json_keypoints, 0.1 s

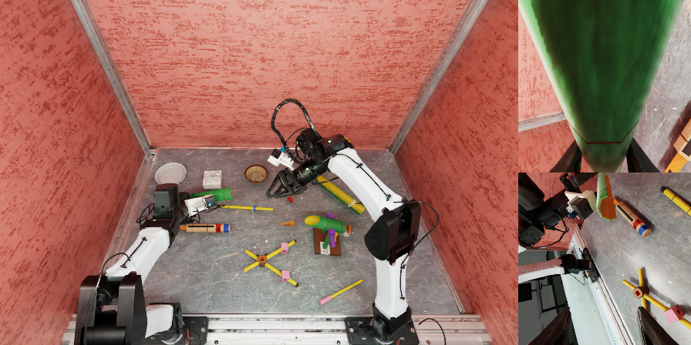R 320 10 246, -26 78 -58, 47 -42 -78, 58. L 371 297 130, 77 -7 -63, -62 -25 -74, 40. Camera -116 61 883, 63 -1 -77, 0 -100 1
{"right": {"points": [350.2, -83.0, 315.3, 301.2, 26.6, 276.5, 337.8, -6.4, 215.8]}, "left": {"points": [278.3, 305.2, 205.4, 352.5, 289.1, 107.8, 389.8, 304.0, 152.0]}}

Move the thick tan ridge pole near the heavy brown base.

{"right": {"points": [339.6, -87.3, 334.0, 291.9, 28.2, 315.7, 314.3, -0.4, 245.9]}, "left": {"points": [297.5, 287.4, 208.4, 401.5, 259.6, 154.5, 410.0, 265.4, 171.7]}}
